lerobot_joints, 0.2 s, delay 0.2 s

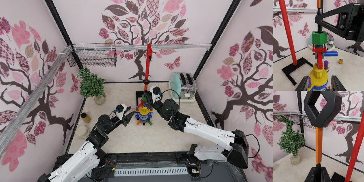R joints 53 73 55 20 19 -1, 297 -3 372, 83 55 4, 55 -83 0, 7. L joints -36 39 28 9 14 0, 222 91 297, 64 -77 -3, -77 -64 -1, 34. Camera -127 63 894, 65 -1 -76, -3 -100 -1
{"right_j1.pos": 53.4, "right_j2.pos": 72.7, "right_j3.pos": 54.7, "right_j4.pos": 19.6, "right_j5.pos": 18.9, "right_j6.pos": -0.7, "right_grip.pos": 8, "left_j1.pos": -36.5, "left_j2.pos": 39.3, "left_j3.pos": 28.4, "left_j4.pos": 9.4, "left_j5.pos": 14.1, "left_j6.pos": 0.1, "left_grip.pos": 39}

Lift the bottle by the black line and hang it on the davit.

{"right_j1.pos": 63.0, "right_j2.pos": 80.3, "right_j3.pos": 58.9, "right_j4.pos": 25.0, "right_j5.pos": 50.8, "right_j6.pos": -3.3, "right_grip.pos": 0, "left_j1.pos": -36.5, "left_j2.pos": 39.3, "left_j3.pos": 28.4, "left_j4.pos": 9.4, "left_j5.pos": 14.1, "left_j6.pos": 0.1, "left_grip.pos": 40}
